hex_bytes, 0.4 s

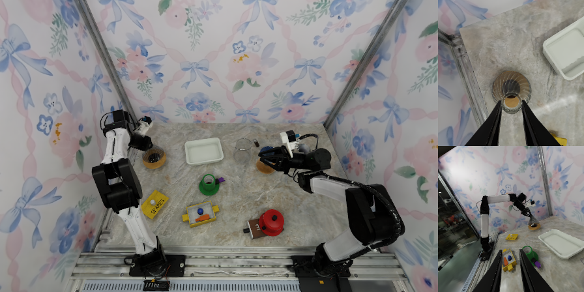R 166 595 428, -99 -10 5, 2 35 94, 28. L -333 732 596, 18 87 47, 94 0 -35, 30. Camera 879, 1 78 63, 100 -1 0

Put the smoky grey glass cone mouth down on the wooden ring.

800800800800800800B407AF7F489F800800800FFF
